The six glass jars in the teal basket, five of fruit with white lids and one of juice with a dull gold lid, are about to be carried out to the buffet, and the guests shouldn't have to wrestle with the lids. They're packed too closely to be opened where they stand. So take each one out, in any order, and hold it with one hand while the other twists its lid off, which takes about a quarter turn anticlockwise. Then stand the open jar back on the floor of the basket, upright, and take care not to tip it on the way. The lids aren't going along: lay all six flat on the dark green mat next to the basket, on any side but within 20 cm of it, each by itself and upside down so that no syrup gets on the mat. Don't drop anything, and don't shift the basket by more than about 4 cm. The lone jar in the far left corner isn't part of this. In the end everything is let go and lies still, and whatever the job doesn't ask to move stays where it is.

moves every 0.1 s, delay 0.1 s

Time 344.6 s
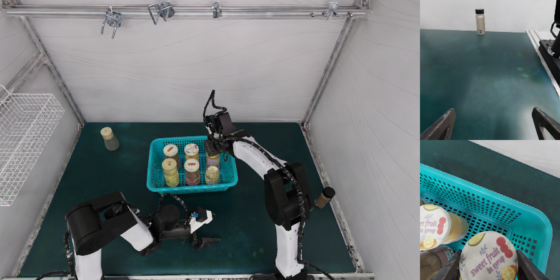C550 R503688405471577557589500546058 L507710328595528515516500401084

R494436502506494503490
R494435502502492502490
R493425504504491503490
R494428504505491503490
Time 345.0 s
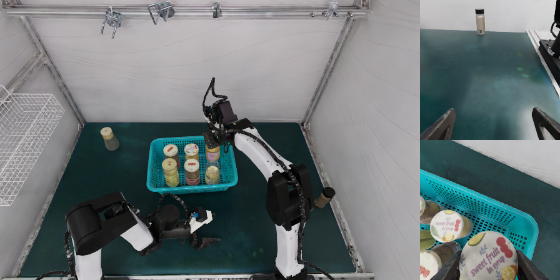C550 R502674406468577556587501549058 L507710328595528515516500401084

R498444498502492502490
R502455486502492501490
R505460476503492502490
R507457469506492503490
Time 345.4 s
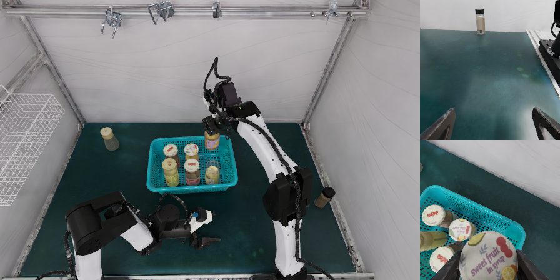C550 R502664404466578553585501552058 L507710328595528515516500401084

R505451473508493504490
R504444468513493507490
R503446465517492509490
R502455465516491508490
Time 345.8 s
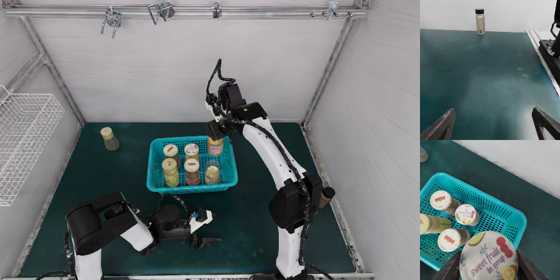C550 R506660394465578551584501555058 L507710328595528515516500401084

R500460465515491508490
R498462470515491508490
R500468466513491507490
R497468476512492506490
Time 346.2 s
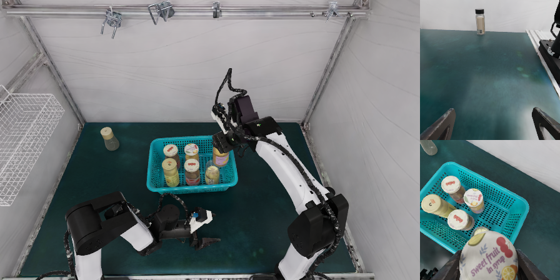C550 R511660380463577551582501558058 L507710328595528515516500401084

R497468475512491506490
R498471472511491506490
R501477462509491505490
R499476468509491505490
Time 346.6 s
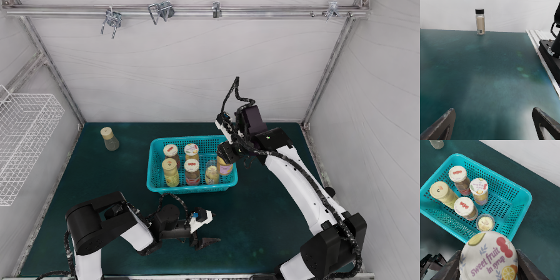C550 R514659369461577551580501561058 L507710328595528515516500401084

R499477468508491505490
R500481466507491505490
R502486460505491504490
R500486465504492504490
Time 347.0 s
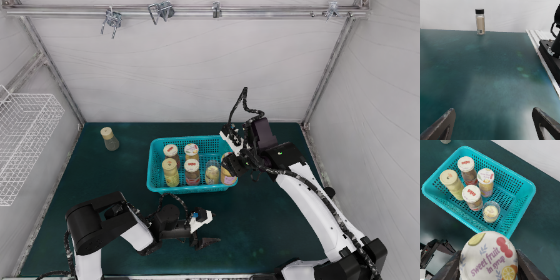C550 R517660360459576550578501563058 L507710328595528515516500401084

R500489466505491504490
R500495467505490504490
R502502463505489504490
R498496473505490504490
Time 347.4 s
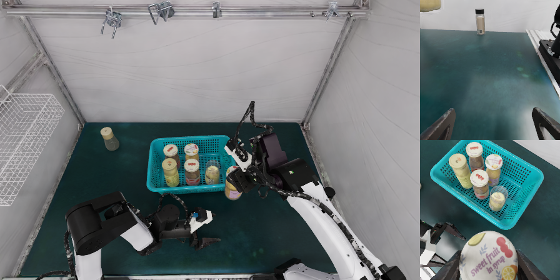C550 R521663348457577547575501566058 L507710328595528515516500401084

R495501478508490506490
R494508482510489507490
R493509486511490507490
R492509489511490507490
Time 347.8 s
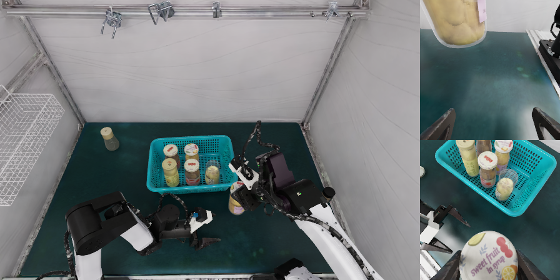C550 R524673338455578544572502569058 L507710328595528515516500401084

R489506495512489508490
R488509496512489508490
R489515497511490507490
R489517501511491507490
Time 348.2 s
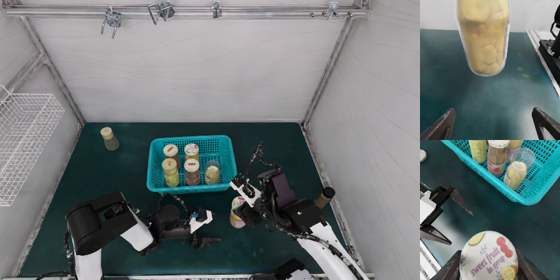C550 R525686333452577542568501574058 L507710328595528515516500401084

R488506506511492507490
R487501509511493507490
R487498512511493508490
R487496511511494508490 L506500502499500499500
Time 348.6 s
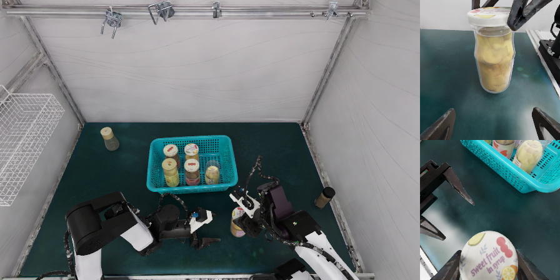C550 R525694332451577542566501575058 L507710328595528515516500401084

R488494509509494507490 L511500503498500497500
R489493507507494506490 L524501507499500493500
R490495506506495505490 L535501508501500489500
R491494505505495505490 L530498507502500490500
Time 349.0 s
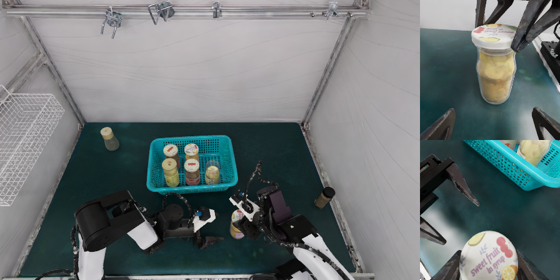C550 R525698332450576542565501576058 L515714329596524513515497401084

R493500501502496503490 L531496508502499489500
R496507497499496501490 L533494509503499488500
R497508497499497500490 L528495508503499490500
R498507496498497500490 L520498505502499493500
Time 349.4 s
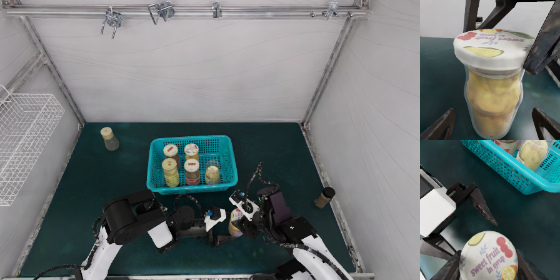C550 R525698332449574543565500576058 L524715331598516512513497401084

R498506496498497500490 L513497504501499495500
R498506496498497500490 L510497504501499496460
R498506496498497500490 L506499503501499498460
R496503493497489500490 L500503499500503501477
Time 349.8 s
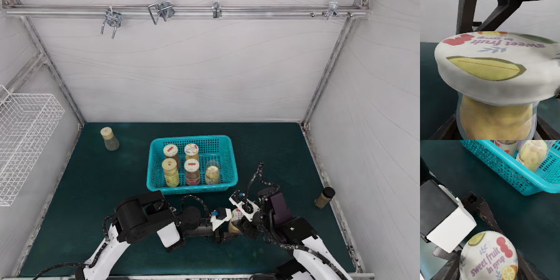C550 R525698332449574544565500576058 L528715332598513512512497401061

R495500491496480500490 L499507496500507503483
R494499490497472500490 L499507495500510503483
R494498489497467501490 L499507492500514502483
R494498486498465501490 L499507490501515502490
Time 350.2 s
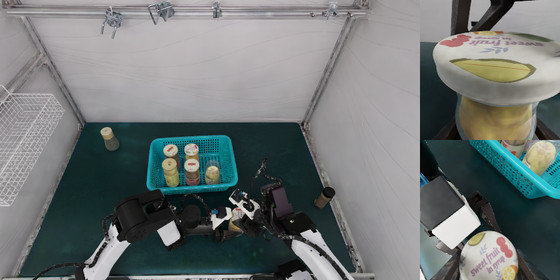C550 R525698333443575535553501585058 L528715333599513508509496400061

R494497484498464502490 L499507489501516502490
R495496484498464502490 L499507488501516502490
R496496484498464502490 L499506488501516502490
R497496484497465503490 L499506488500516502490
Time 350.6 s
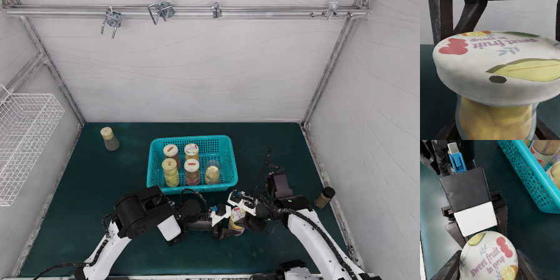C550 R524698334435575513521502598058 L527715333599512497497496400061

R498497483497466503490 L499506488500515502490
R499497482496467503490 L499506488500515502490
R499496482496467503490 L499506488500515502490
R500496482496467503490 L499504489500516501490
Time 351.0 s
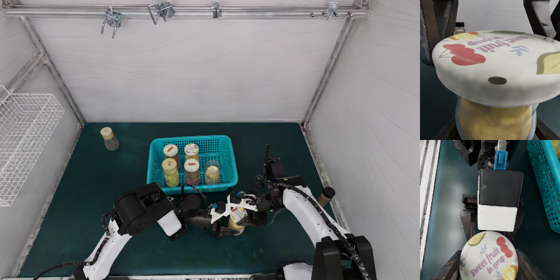C550 R524698333434575495495502600058 L527715333599512488488496401061

R500496482495467502490 L499502489501516500490
R502497483495468501490 L501500489502515499490
R503498483495469500490 L502497488503513498490
R505486484496479499490 L502497488503511498490
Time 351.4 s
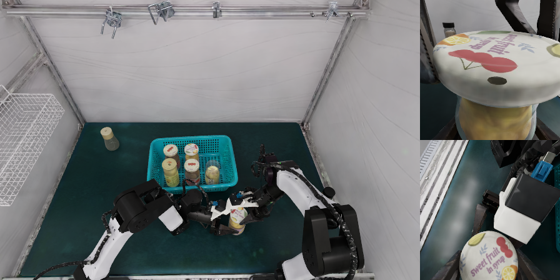C550 R524698333438575477467501594058 L527715333597511478479496402061

R506476485497488499490 L501497488503509498490
R505475486497494500490 L500497489502507499490
R508474485495501502490 L500497490502506499490
R510476482492506504490 L500497491502505499490
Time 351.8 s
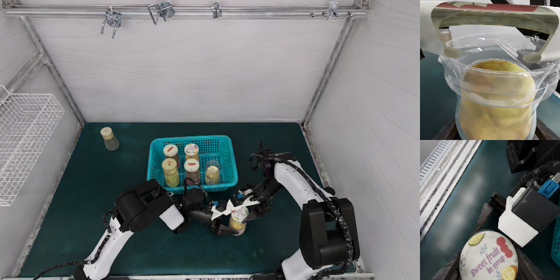C550 R525694333441577476459498591058 L528715332596511475475497403061

R511477481490509506490 L500497492501505499490
R508478480489508507490 L500497492501504499490
R504480478489506508490 L500497493501504499490
R499484478488504507490 L501497493501504499490
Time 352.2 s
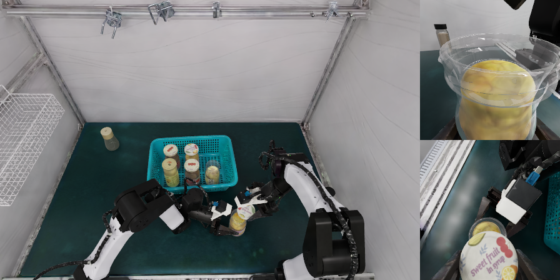C550 R530690334438576483468496595058 L528715331596511474474497403061

R497485479489505508490 L501497493501504499532
R497485480489508510490 L501497494501503499532
R499483481489511511490 L501497494501503499524
R498482482489512512490 L500498495
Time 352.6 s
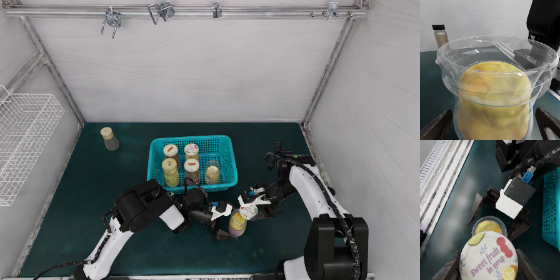C550 R532688333434574488476493597058 L528715331596510472473497404092

R495484482488509511490 L500498496
R493487482488506509490 L500499496
R492490483487503508490 L500499497
R492491483488502507490 L500499497
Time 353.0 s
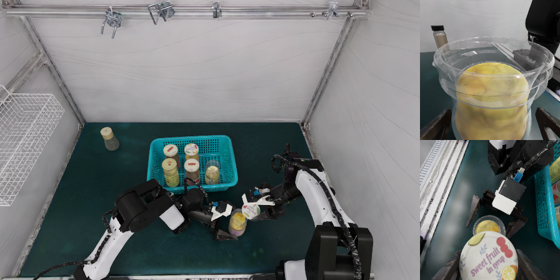C550 R533687332431572491481493598058 L528715330595510472472498404092

R493491484488502507490 L500499497
R493491484488502507490 L501499497
R493491483488502507490 L500499497
R493491484488502506490 L500499497
R494492484488502506490 L501499498
R494492484488502506490 L500499498
R494492484489501506490 L501499498
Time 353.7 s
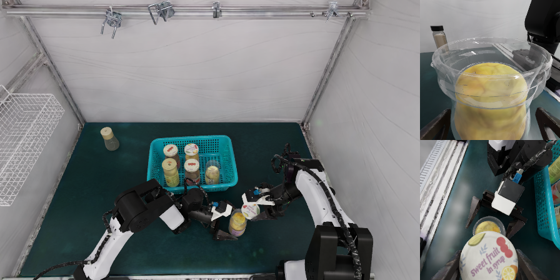C550 R532686332431571491481493598058 L528715330595510472472498404092

R494492483489501506490 L501499498
R494492483489501506490 L501499498
R494492483489501506490 L500499498
R494492484489501506490 L500499498
R494492484489501506490 L500499498
R494492485489501506490 L501499498
R495493486490501505490 L501499498
R495494486490501505490
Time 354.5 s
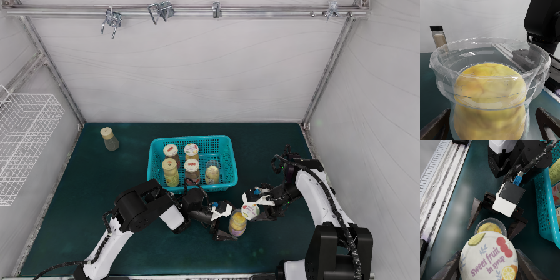C550 R532686332430570490481495598058 L528715330595510471471498404092

R495494487491501505490
R495494487491501505490
R496494487491501504490
R496494487491501504490
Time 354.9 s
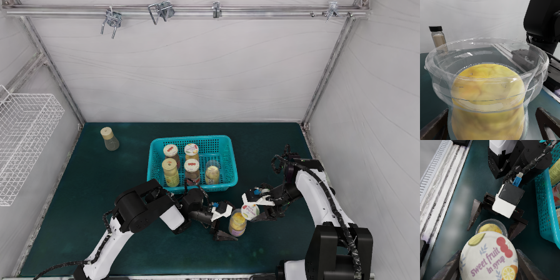C550 R532686331429570490482495598058 L528715330595510471471498404092

R496494487491501504490
R496494487491501504490
R494492492490506505490 L496494500
R492490497488511507490 L492487500500500499500
R492490504486518507490 L488478506502496498500
R493489509486523506490 L485469511503492496500
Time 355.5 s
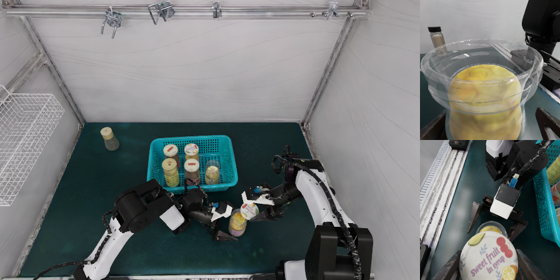C550 R531685332426567493492501600058 L526712329595510471471499404092

R492489512485526505490 L483469513502487496500
R492488514485527505490 L482473516501483496500
R492487515485527507490 L479477514499480497500
R491487515484526508490 L477475514499478497500
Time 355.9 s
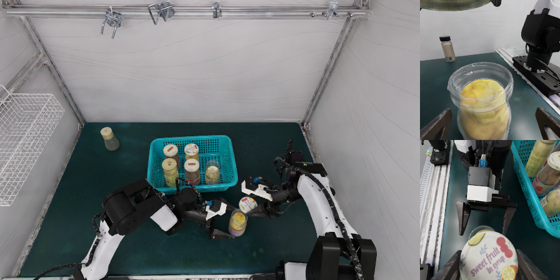C550 R530682336425566505514509599058 L522707330598509480480500402092

R491485514484526510490 L477471512498478499500
R491484514485525511490 L478467510497479500500
R491481513485524513490 L480461510497481499500
R491480514485523514490 L479462510496482500500
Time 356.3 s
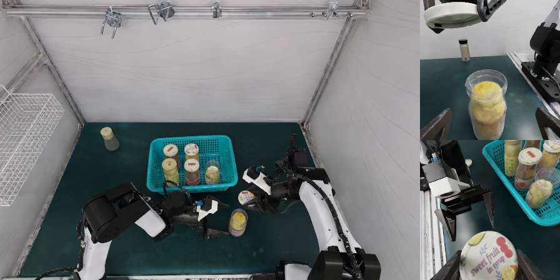C550 R529678341423561519541525588058 L515695331600507498498501400092

R491478513485521515490 L482463510497484498500
R491478512486520515490 L484464510497485495500
R491482508489514513490 L488477509497488496500
R491482507490512513490 L490476510498490493500
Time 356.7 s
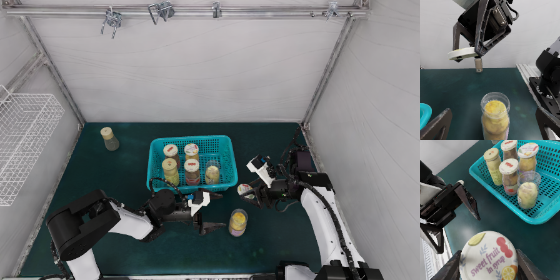C550 R528674344421556527553538576058 L511683333600501508508502400092

R492482507491511513490 L491470511501491490500
R492482506491511513490 L490462511503491486500
R492478506491511514490 L490450512506491483500
R492476506491511515490 L491444513507491481500
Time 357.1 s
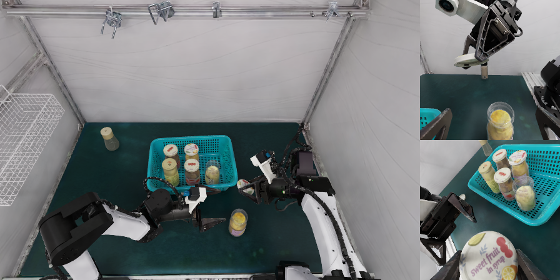C550 R527669346420549534558552563058 L510675334599492514514503401092

R492478505492509514490 L492448513507492482500
R492476504491509516490 L492445513507492481500
R491473504490510518490 L490444513507491480500
R491468503488510520490 L496451515505491481500
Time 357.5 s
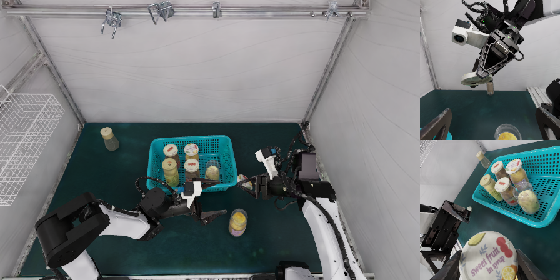C550 R526664347418542539557566549058 L510663337596478517519507402092

R491465502488510521490 L503458517503491482500
R491463501487509522490 L515466520502491487500
R491465499488508522490 L524478520500492493500
R492472500491505517490 L520488518498493496500
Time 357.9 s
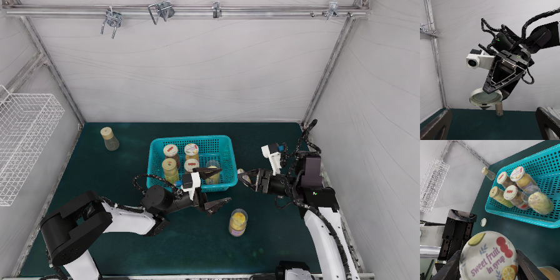C550 R524656346416531544547582533058 L516651340591464520525510404092

R493474500492504515490 L518494517497494499500
R494476501494503513490 L517500516497494500500
R495477500495503512490 L518501514497495501500
R496481499498501509490 L514502512497495501500
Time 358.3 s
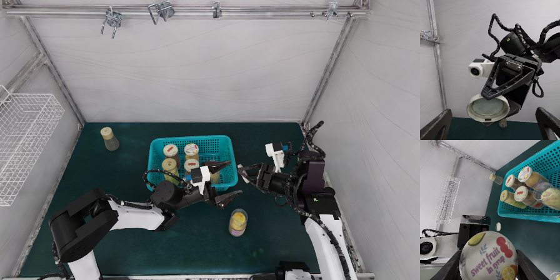C550 R523651346415525546539589523058 L521649342590463521526509404092

R496484499500500507490 L511502511497496501500
R496488499502499504490 L509502511498496500500
R497489499503499503490 L509502511498497500500
R497489499504499502490 L509503510498497500500
